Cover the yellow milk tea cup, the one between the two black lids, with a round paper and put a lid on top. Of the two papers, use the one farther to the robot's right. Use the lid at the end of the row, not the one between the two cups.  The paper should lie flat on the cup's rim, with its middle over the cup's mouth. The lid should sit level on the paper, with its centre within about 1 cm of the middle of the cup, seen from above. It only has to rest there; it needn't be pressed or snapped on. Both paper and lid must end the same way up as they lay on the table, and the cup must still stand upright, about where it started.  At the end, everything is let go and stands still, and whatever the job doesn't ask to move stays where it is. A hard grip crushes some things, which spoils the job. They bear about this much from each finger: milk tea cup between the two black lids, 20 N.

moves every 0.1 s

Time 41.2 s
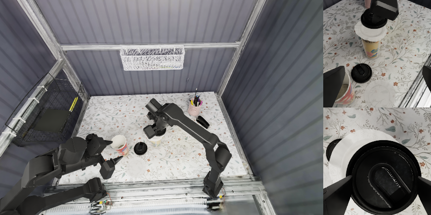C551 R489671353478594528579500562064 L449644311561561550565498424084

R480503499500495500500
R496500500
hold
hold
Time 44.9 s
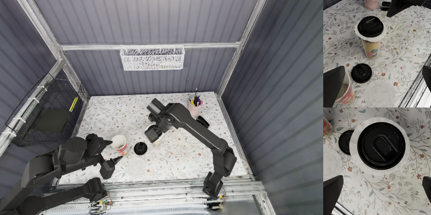C551 R494660343477593527577500564086 L449644311561561550565498424084

hold
hold
hold
hold
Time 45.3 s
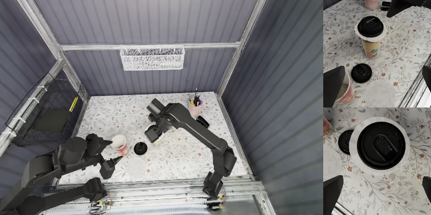C551 R494660343477593527577500564086 L449644311561561550565498424084

hold
hold
hold
hold
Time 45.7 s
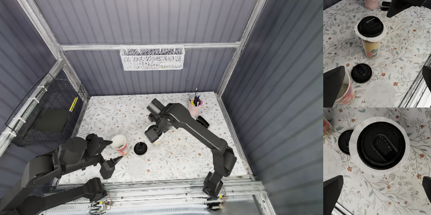C551 R494660343477593527577500564086 L449644311561561550565498424084

hold
hold
hold
hold
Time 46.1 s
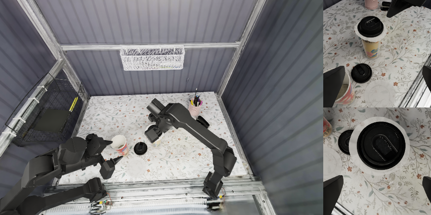C551 R494660343477593527577500564086 L449644311561561550565498424084

done
